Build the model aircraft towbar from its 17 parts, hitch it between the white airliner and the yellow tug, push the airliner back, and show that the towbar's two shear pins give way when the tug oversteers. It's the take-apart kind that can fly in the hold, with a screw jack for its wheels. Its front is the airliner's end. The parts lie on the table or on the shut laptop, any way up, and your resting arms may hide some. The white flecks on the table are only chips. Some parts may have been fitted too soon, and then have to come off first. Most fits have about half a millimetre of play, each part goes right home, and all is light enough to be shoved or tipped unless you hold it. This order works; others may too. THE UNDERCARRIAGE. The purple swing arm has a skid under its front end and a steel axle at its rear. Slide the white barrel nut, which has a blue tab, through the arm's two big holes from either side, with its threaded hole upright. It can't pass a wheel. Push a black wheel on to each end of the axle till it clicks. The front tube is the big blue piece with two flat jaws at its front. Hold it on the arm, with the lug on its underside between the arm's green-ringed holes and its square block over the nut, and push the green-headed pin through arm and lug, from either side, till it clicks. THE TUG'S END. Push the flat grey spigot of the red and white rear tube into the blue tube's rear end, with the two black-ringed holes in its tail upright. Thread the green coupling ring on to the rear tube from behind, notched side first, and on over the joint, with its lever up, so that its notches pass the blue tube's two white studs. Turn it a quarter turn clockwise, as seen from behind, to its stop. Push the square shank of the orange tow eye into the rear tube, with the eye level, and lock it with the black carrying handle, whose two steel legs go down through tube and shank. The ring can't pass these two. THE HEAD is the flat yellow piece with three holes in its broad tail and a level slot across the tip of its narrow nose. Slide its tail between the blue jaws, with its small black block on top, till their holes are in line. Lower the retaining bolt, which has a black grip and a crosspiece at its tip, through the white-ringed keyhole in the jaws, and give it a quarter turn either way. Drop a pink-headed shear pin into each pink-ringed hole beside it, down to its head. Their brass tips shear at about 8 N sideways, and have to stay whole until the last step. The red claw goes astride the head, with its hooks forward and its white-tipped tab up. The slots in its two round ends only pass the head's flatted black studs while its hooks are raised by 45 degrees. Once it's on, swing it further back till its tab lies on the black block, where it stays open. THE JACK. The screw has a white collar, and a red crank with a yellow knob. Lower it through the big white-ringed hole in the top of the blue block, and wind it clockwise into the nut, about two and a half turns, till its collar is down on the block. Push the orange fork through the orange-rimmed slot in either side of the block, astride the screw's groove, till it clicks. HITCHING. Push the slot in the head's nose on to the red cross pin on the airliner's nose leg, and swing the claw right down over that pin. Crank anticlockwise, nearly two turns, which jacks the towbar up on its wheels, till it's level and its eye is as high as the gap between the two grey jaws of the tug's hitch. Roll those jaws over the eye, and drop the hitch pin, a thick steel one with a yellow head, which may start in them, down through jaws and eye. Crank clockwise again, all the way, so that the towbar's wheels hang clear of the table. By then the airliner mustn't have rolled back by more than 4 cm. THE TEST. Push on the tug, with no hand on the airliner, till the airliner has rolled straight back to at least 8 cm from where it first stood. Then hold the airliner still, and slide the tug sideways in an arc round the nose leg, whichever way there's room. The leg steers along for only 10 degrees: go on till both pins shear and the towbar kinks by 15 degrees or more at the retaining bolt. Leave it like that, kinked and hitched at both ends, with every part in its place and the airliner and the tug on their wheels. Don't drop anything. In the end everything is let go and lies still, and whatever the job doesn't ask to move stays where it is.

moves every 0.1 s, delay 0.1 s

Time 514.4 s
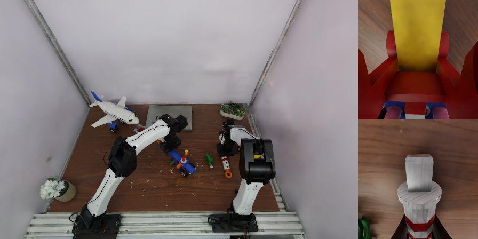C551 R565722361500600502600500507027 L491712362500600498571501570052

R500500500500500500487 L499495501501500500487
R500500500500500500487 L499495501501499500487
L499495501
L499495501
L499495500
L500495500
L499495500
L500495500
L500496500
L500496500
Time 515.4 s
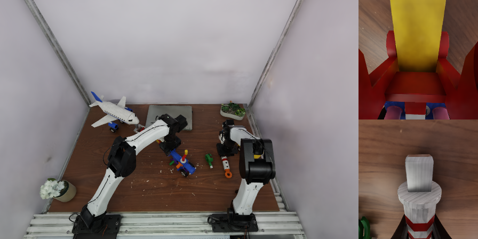C551 R565722361500600502600500507027 L491712362500600498571501570052

L501497500
L501498500
hold
hold
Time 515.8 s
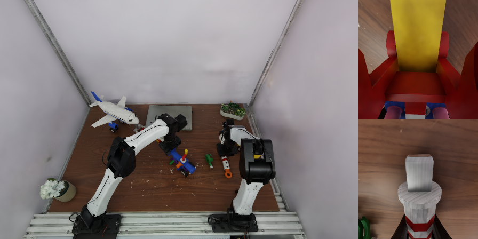C551 R565722361500600502600500507028 L491711362501600499571501571052

hold
R499487494498500500490 L497497501500498499490
R498473489495499500490 L494493501501497499490
R488463488496494500490 L484493499502494499490
R478455489498490500490 L476495497502491499490
R474456492501488500490 L476499498502491499490
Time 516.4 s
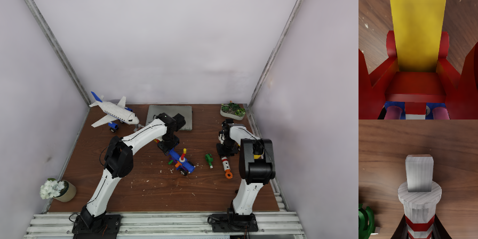C551 R563719359500600498600500510028 L487709361501600499568500573052

R471460489501486500490 L476501500502492498490
R470464487501485500490 L477504501502492499490
R470467486501485500490 L477506499501493499490
R468467485502484501490 L476505501501494499490
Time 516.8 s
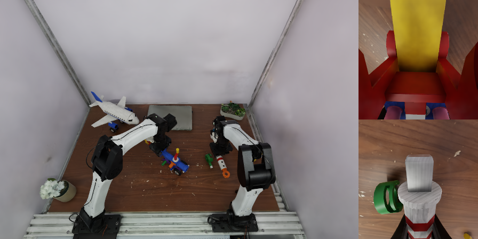C551 R552710356501600497597500525028 L478707359501600499561501579052

R468467484502483501490 L476505504502496499490
R471469485502484501490 L478505505501497500490
R470473483503483501490 L478505507501498500490
R468478480503482501490 L476506508501499500490
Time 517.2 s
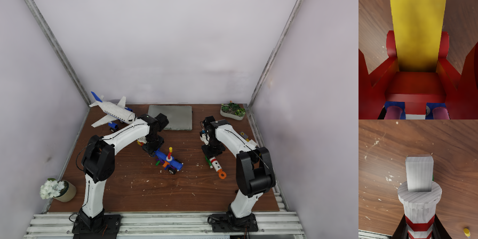C551 R542705350501600497591500542028 L469707359501600499555501583052

R474481483503485501490 L480507506
R475489479502484501490 L482508506501501500490
R476496475502483501490 L485509507501501499490
R480498478501486501490 L489509506
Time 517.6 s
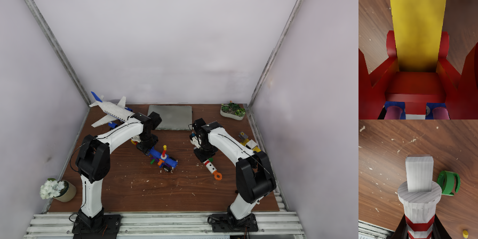C551 R531703343501600499581500559028 L461707361500600500552500586052

R478501478502484502490 L493511504
R478504479503484503490 L498512501
R480504480503485503490 L501512499499503500490
R481504479503485502490 L502510499
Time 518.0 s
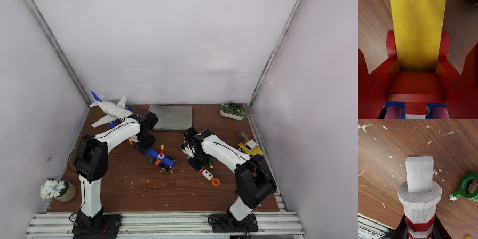C551 R525706336502600498571500570028 L458709362500600500551500586052

R483502483503487503490 L503508500
R485502483502488503490 L503508501
R488501485502490502490 L503508501
R491498491502493503490 L503508501
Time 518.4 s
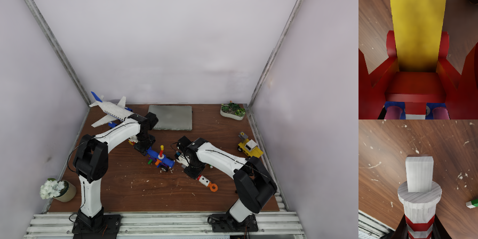C551 R520709328503600497560500580028 L458709362500600500551500586052

R490496497502495503490 L502508500
R489494502502497503490 L502508500
R488494503502497502490 L501507499
R487495503501497502490 L500507498
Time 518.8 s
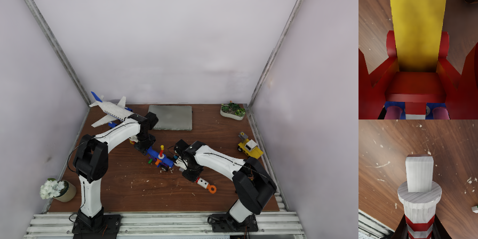C551 R518711326503600498556500583028 L459709363501600501553499585052

R486495505 L500507497
R486495506 L500507497
R486494506501499502490 L500506497
R488494505 L500503498
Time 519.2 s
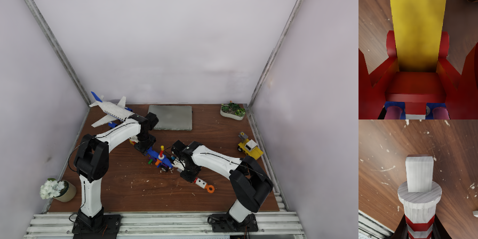C551 R516711326503600498554500584028 L459710363500600500553500585052

R491493505
R494493504
R494493504
R495493504
R495493504
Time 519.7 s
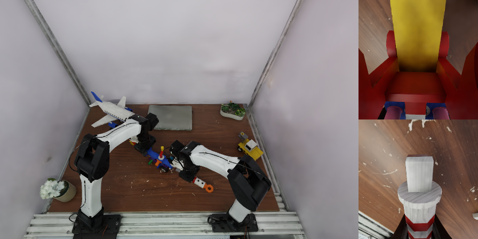C551 R514711327503600498553500585028 L459711362500600499553501585052

R496494503
R498496500
R500498499
R501499498
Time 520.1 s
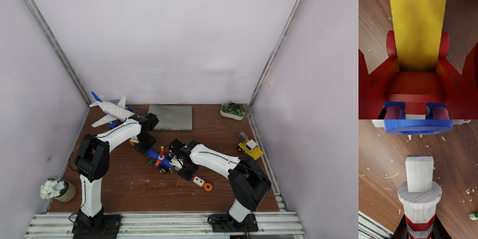C551 R513710328501600499554500584028 L459711362500600499553501585052

hold
hold
hold
hold
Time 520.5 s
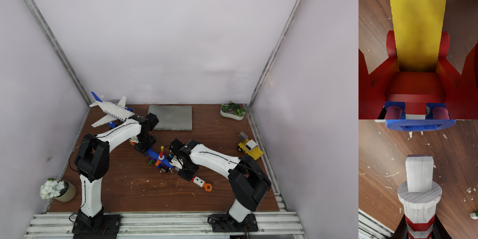C551 R513710327501600498554501584028 L459711362500600499553501585052

hold
R499501503501499501490 L500500500
R499503506 L501501500
R499503506
R496503506
R493502505501498501490
R492502506
R493502506
R495502505
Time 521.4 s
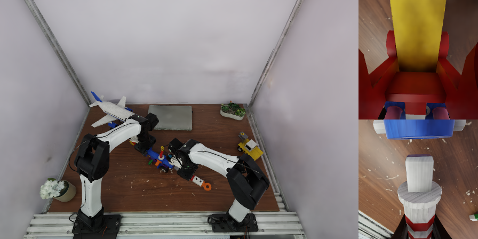C551 R512710328501600498554501584028 L459711362500600499553501585052

R496502504
R497502503
R497502503
R497502502
R497502502
R498502502
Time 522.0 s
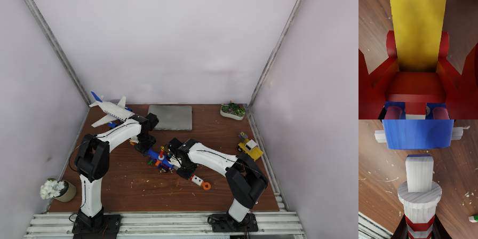C551 R511710329501600499554501584028 L459711362500600499553501585052

R498501502
hold
hold
hold
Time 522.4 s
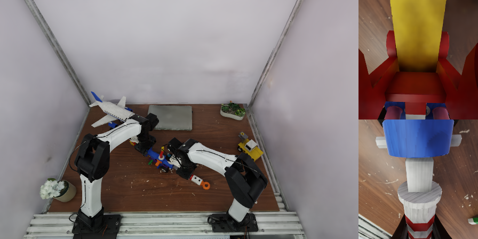C551 R511711330501600499553500585028 L459711362500600499553501585052

hold
L500501500
R501499500500500499490 L500502500
L500502500
L500502499
R502500499 L499502499
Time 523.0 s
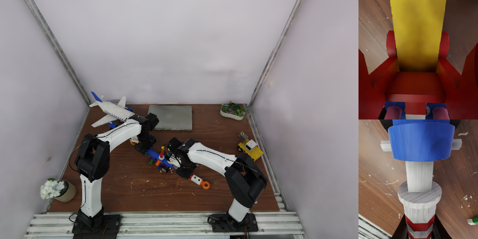C551 R510710330500600500553500585028 L459711363500600500553500585052

R502500498 L499502499
R502500499 L499502499
R502500499 L499502499
L499501499
hold
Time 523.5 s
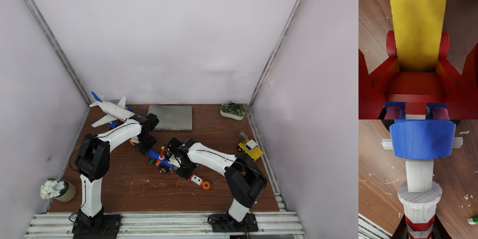C551 R511710330501600499553501585028 L459712362500600499553500585052

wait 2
R501500502
R502500503500501499490
R500500502
R499500502
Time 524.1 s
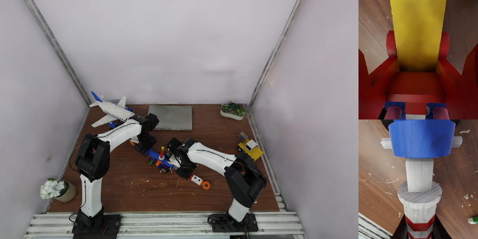C551 R511710330501600499553501585028 L459712362500600499553500585052

R498500502
R497500502
R496501502
R496501502
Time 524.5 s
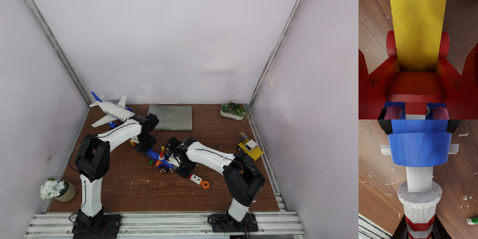C551 R510710330502600499552500585028 L459712362500600499553500585052

R495501502
R494500503
R494500504
R494501504
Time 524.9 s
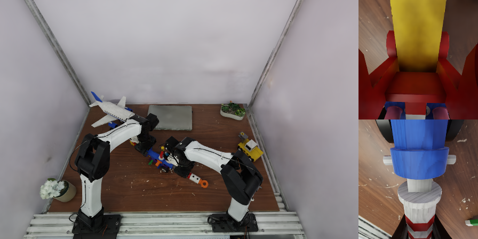C551 R508710332502600499552500585028 L459712362500600499553501585052

R494501504
R493501504
R494501503
R493501504
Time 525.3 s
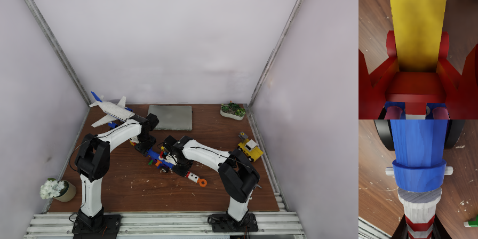C551 R507710332503600499552500586028 L459712362500600499553501585052

R492502504
R491502505
R492502504
R500500500500500500490 L502500499
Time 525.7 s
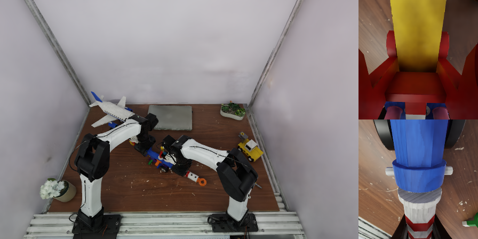C551 R507710333505600498551499586028 L458712363500600499552501585052

L502500499
L502500499
L502500499
R498500501 L502500499
R497501501501500502490 L502500499
R496501502 L502500499
R495501503501500503490
R494501503502500503490
R493501504502499504490
R493501504502499504490
R492502504502499505490
R491502505502499505490
R490502505502499505490
R490501505502499505490
R490501505502499505490
R490501505502499505490
R490501506503499505490
R490501505502499505490
R491502505502499505490
R491502505502499505490
R491501505502500505490
R491501506502500505507
R491501506502500505500
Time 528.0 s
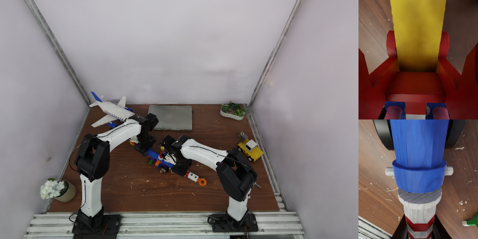C551 R507710333505600498551499586028 L458712363500600499552501585052

R491501506503500505500
R492501507503500506500
R492501507503500507500
R491501507502500507500
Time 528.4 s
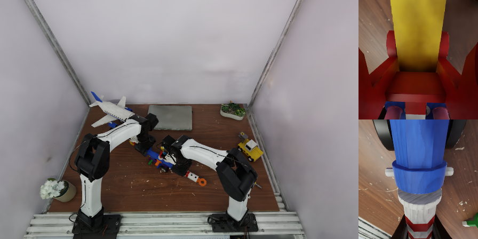C551 R506711333503600499551499586028 L459712362500600499552501585052

R495499504501500505500
R495498504501500505500
R494498504502500504500
R494498504502500504500
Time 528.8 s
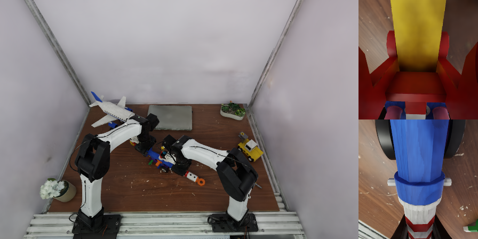C551 R505711334501600499551501586028 L459712362500600499552501585052

R494498504502500504500
R495498505502500504500
R495498505502500504500
R494498505502500504500
R494498504502500504500
R494498504502500504500
R494498504502500503500
R494498504501500503500
R495498504501500503500
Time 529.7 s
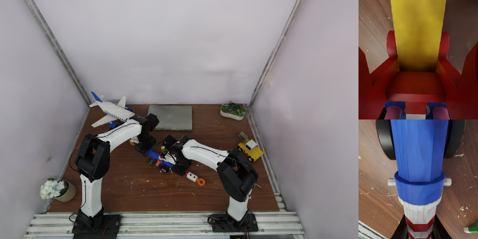C551 R505711334500600499551501586028 L459712362500600499552501585052

R495498503
R495498503
R496498502
R496498502
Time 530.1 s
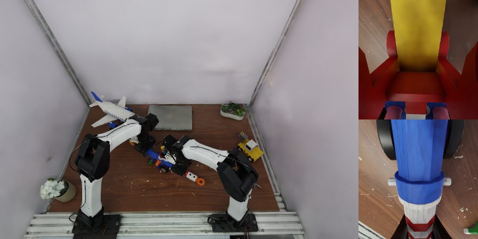C551 R505711334499600499551501586028 L458712362500600499552501585052

R496498502
R498499500500500500500
R500499498500500499500 L502499499
R502500497500500498500
R504500496499501497500
R504500496
R504500496
R504500497
R504500496
R504500496
R504500496
R504500497
R504500497
R504500497499500497518
R504500497499500497518
R507500495498500496511
R513501491496501494500 L493498504
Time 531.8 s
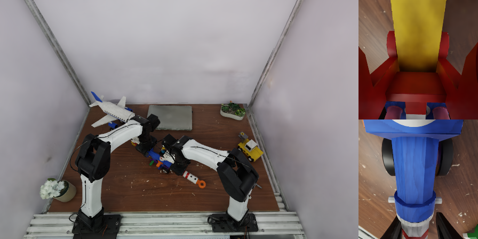C551 R502711336496600502551501586045 L460712361501600499555500584052

R512501492497501494500 L493498504501497501490
R511501492497501494500 L494498503
R513487492496500495500 L495498503
R515474492496500495500 L495498503
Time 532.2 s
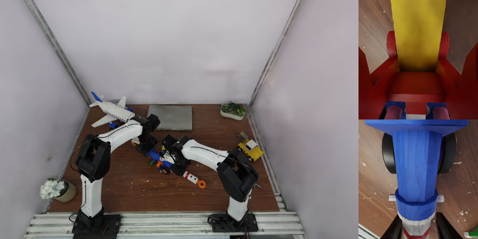C551 R503711334497600501551501586045 L460712361501600499555500584052

R522467492500499503500 L495498502
R531465490505499510500 L495498502
R542478482507499513508 L496498502
R543492478507498514508 L497498501
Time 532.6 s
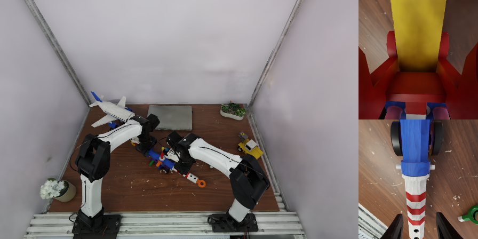C551 R509701332492600504552501585046 L460712362501600499554500584052

R533504481505497512505 L498498501
R523510486504497509500 L498498501
R515511489504497508500 L498498501
R512512489503497506500 L498498501
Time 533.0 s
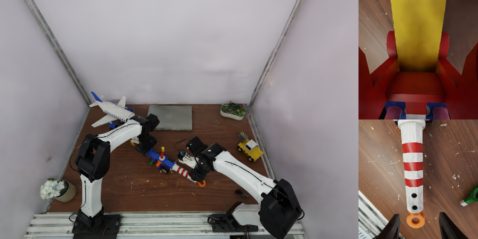C551 R522700325482598509553501585052 L460712362501600499553500585052

R507509493502498504500 L498498501
R506507496502498504505 L498498501
R506508496502499504505 L499499500
R508509494501499503500
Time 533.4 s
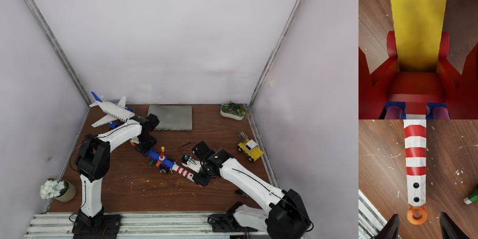C551 R525701323479597512552501585055 L459712362500600499553500585052

R507507494501499503500
R506507495
R506508495501499503500
R506508494
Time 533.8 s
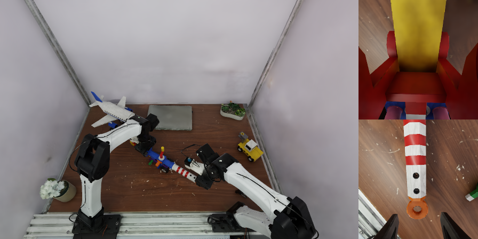C551 R528702321477596513552501585057 L459712362500600500553500585052

R505507496
R503506498
R501506499
R500506499
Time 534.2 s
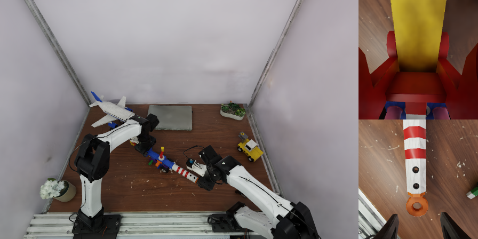C551 R529703320476596514552500585057 L459712362500600500553501585052

R500505499
R500505499
R500504499
R500502499
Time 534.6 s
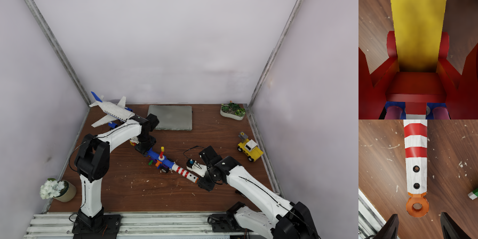C551 R529704319475596513552501586057 L459712362500600500553501585052

hold
hold
hold
hold
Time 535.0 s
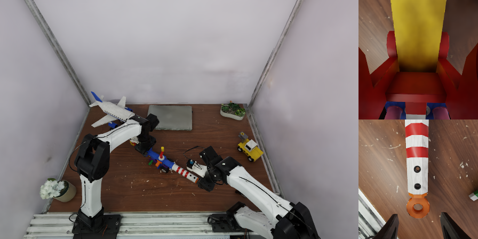C551 R529704319475596514551501586057 L459712362500600500553500585052

hold
R498506502502501500500
R496511503504501501500
R495513505505502501500
R494510507505502501500
R495504508505502501500
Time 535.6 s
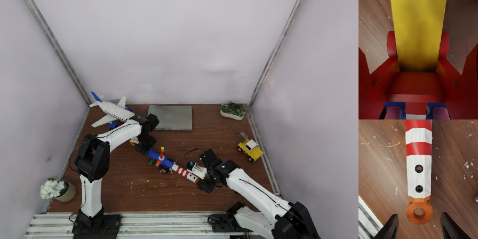C551 R529708319474595515551501586057 L459712362500600500553500585052

R497504506503502500500
R499506503
R500508500500501498500
R501509499499501497500
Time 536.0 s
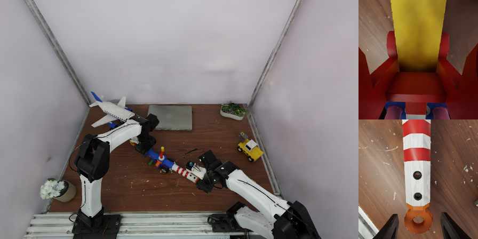C551 R528710320472595517552500586057 L459712362500600500553500585052

R501507500499501497500
R501506500500501497500
R501504501
R501503501
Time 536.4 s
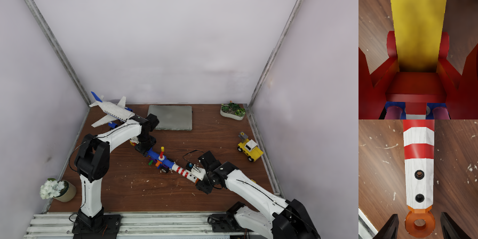C551 R528711319473595516551500586057 L459712362500600500553500585052

R501502501
R501502501
R501502501
R501502501500501499476
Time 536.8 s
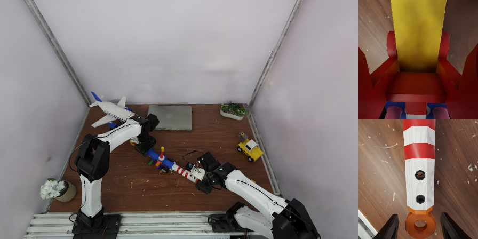C551 R528711319474595517552499586057 L459712362500600500553500585052

R501501501500501499476
R500500500500500500486
hold
hold
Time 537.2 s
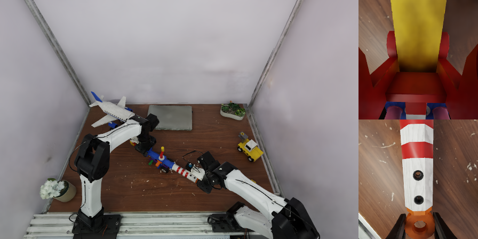C551 R528712320475595517552499585036 L459712362500600500553500585052

hold
R500500500500500500507
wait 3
R502500499
R504500498
R506501497
R508501495
R509501494
R511501492
R510501492
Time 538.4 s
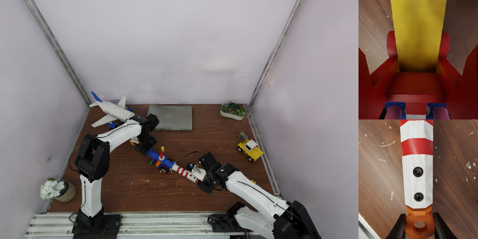C551 R529712319474595518553498585036 L460712362501600500553500585052

R511501491
R513502490497500498500 L497500500
R514502489496500498500 L497500500
R515503489496500498500 L496500500
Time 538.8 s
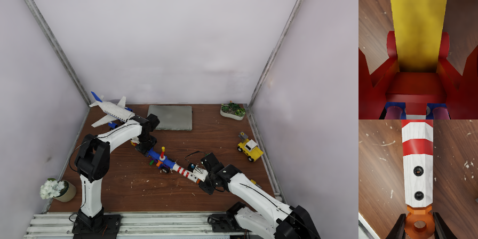C551 R530711319472594520552497585036 L460712362501600500553499585052

R516504487496500497500 L496500500
R513503488497499498500 L497500500
R512503488497499498500 L498500500
R512503488497499499500
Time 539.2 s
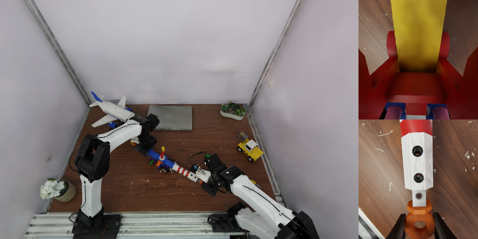C551 R533712317474595519553498585036 L460712362501600500553500585052

R511503488497499499500
R511502488497499499500
R511502488497499499500
R510502489497499499500
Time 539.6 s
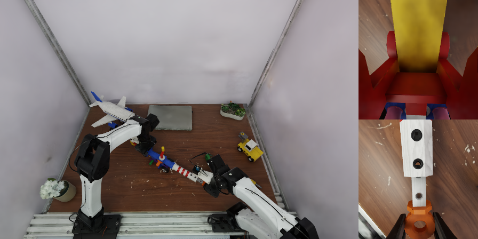C551 R536712316474595519553498585036 L459712362501600500553500585052

R509502489
R509502490
R507502492
R504500494
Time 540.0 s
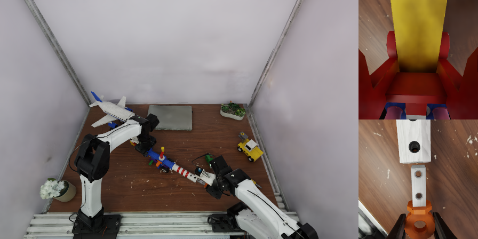C551 R538712314476595518553498585036 L459712362500600499553501585052

R501500495 L501500502
R500499496 L501499502
R500499496 L501500502
R500499496 L501500502
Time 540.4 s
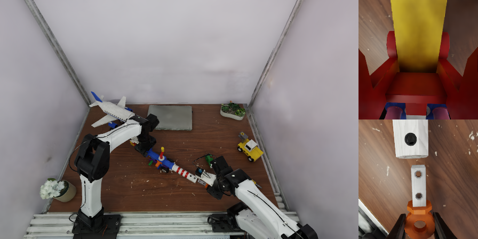C551 R539713314476596517553498585036 L459712361500600499553501585052

R500499497 L501500502
R499500497 L501500502
R499500498 L501500502
L501500502
